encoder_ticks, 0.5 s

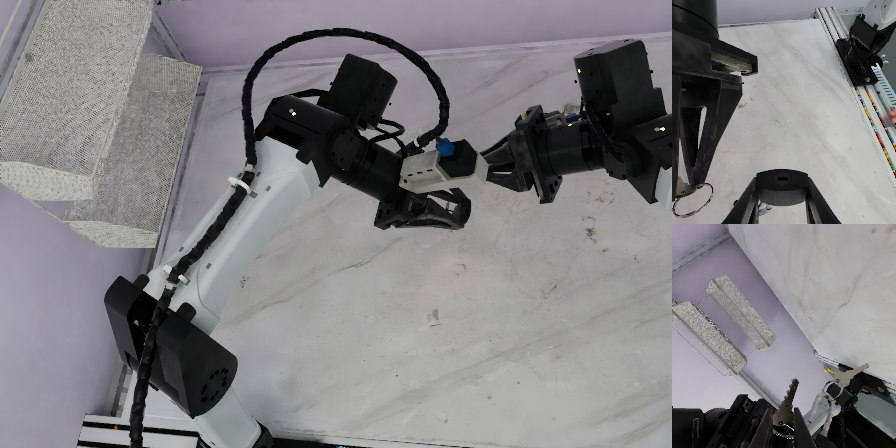R joints 22 101 85 -30 -53 84, 365 -13 237, 8 89 -44, -60 -31 -74, 14. L joints -27 104 101 -67 48 63, 299 12 242, -14 -77 -63, -99 17 2, 32. Camera 1 2 848, 41 23 -88, 10 -97 -21
2294,3197,3019,1702,1446,3002,14,1743,3230,3202,1286,2594,2768,32

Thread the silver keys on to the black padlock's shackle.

2303,3163,2964,1731,1454,3015,0,1743,3230,3202,1286,2594,2768,0
